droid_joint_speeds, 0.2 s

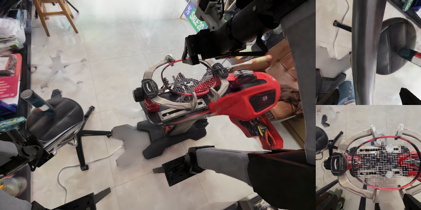R joints -13 78 98 -84 -4 -12, 279 -275 1242, 45 -1 -89, 0 -100 1, 92. L joints 22 139 39 33 0 -94, 301 362 757, 35 16 -92, 83 40 38, 84. Camera 46 -10 1503, 38 -30 -88, -35 -92 17

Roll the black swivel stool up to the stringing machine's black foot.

[0.00, 0.00, 0.00, 0.00, 0.00, 0.00, 0.00, 0.03, 0.18, 0.10, 0.08, 0.03, 0.01, 0.15]
